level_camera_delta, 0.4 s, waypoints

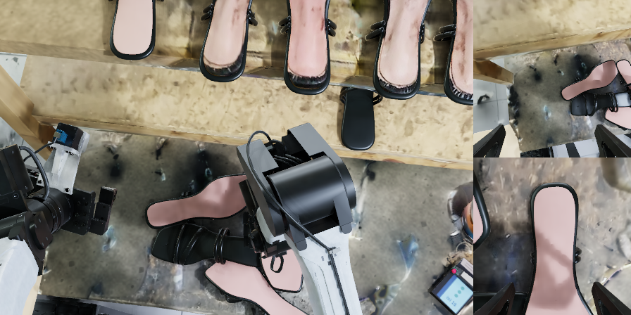R 83 1014 216, 12 96 25, 99 -11 -4, 80. L -238 770 230, 15 82 55, 96 1 -28, 94. Camera 1069, 0 94 34, 100 0 0

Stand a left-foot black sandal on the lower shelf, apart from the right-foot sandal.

R503531504504499499501 L500500500500500500501
